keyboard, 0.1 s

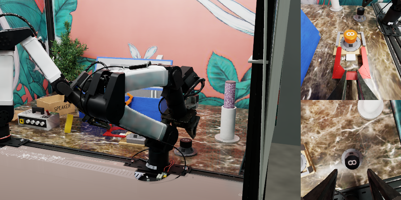R 112 441 1143, 25 90 34, 81 -1 -58, 68. L -157 473 1298, 75 61 -24, -30 0 -95, 22. Camera 518, 0 27 96, 100 0 0

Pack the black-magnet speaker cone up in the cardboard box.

L> x22
